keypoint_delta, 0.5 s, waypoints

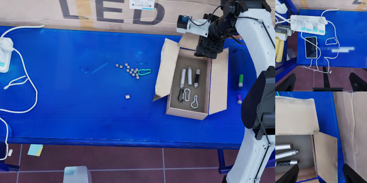R 256 751 476, -21 96 21, 24 -16 96, 78. L -361 558 264, -2 90 44, 100 0 3, 95. Camera 853, 7 92 38, 100 -8 0

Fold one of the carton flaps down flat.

R501514498492498497493497506 L500500500
